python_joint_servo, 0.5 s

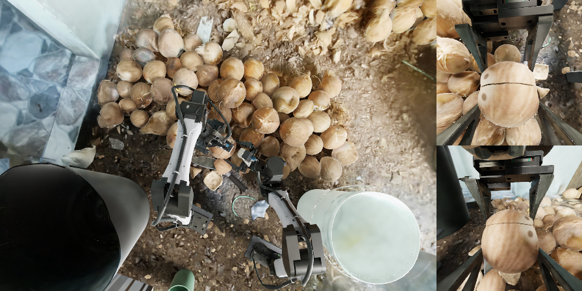R joints 32 119 55 46 -52 -14, 333 157 233, 7 98 -19, 100 -8 -1, 82. L joints 16 113 95 -84 28 117, 338 226 258, -5 -49 -87, -99 12 -1, 86. Camera 257 184 1045, 9 4 -100, 44 -90 0
right.servo_j([0.559, 2.084, 0.952, 0.807, -0.906, -0.241])
right.gripper.move(0.082)
left.servo_j([0.276, 1.971, 1.654, -1.471, 0.487, 2.037])
left.gripper.move(0.086)

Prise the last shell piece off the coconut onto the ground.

right.servo_j([0.561, 2.080, 0.947, 0.805, -0.901, -0.239])
right.gripper.move(0.069)
left.servo_j([0.276, 1.971, 1.654, -1.476, 0.487, 2.037])
left.gripper.move(0.066)
